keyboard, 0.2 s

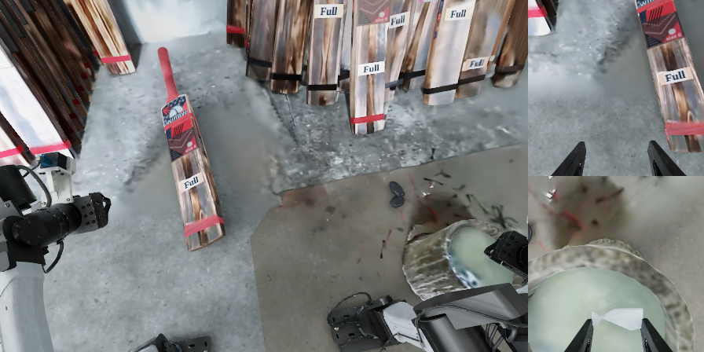R 521 605 107, 15 97 21, 80 1 -60, 45. L -360 526 198, -10 82 56, 98 0 17, 58. Camera 783, 0 89 45, 100 0 0

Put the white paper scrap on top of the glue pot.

R> z19 L> x1
